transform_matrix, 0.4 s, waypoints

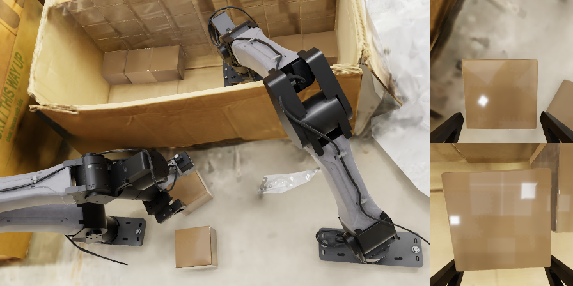R 417 -51 55, 32 -1 -95, 2 -100 2, 91. L 93 122 75, 19 -27 -94, -81 -58 0, 92. Camera -115 -204 853, 38 27 -88, 10 -96 -25
right matrix: 0.948 0.023 0.317 0.417 0.028 -1.000 -0.010 -0.051 0.316 0.018 -0.949 0.055; gripper: 0.091
left matrix: 0.547 -0.815 0.192 0.093 -0.770 -0.580 -0.266 0.122 0.328 -0.003 -0.945 0.075; gripper: 0.092

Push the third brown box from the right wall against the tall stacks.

right matrix: 0.939 0.007 0.343 0.409 0.010 -1.000 -0.006 -0.051 0.343 0.008 -0.939 0.075; gripper: 0.092
left matrix: 0.553 -0.810 0.195 0.093 -0.766 -0.587 -0.263 0.122 0.327 -0.004 -0.945 0.076
